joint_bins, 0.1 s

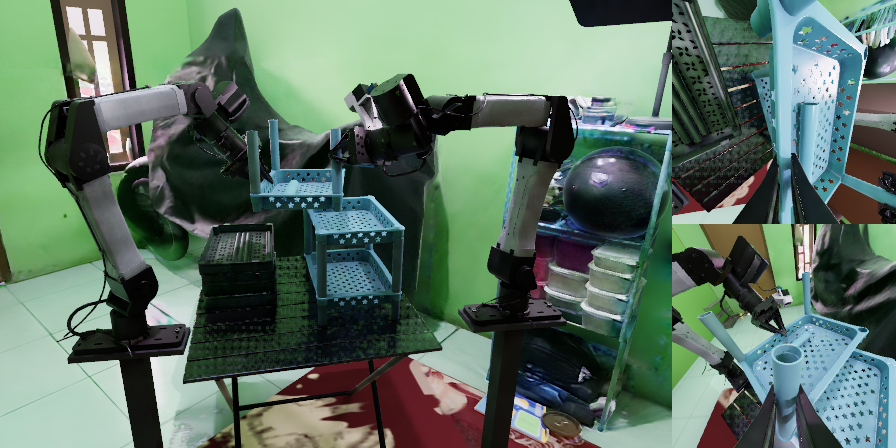R joints 105 80 81 -33 59 39, 47 -19 359, 70 65 -28, 63 -76 -18, 19. L joints -45 76 84 -62 24 -48, 183 124 281, 9 -66 -75, -12 -75 65, 12. Camera -832 102 504, 94 -13 -31, -13 -99 0

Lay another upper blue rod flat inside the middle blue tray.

122 129 136 119 116 139 0 128 128 127 129 128 127 0
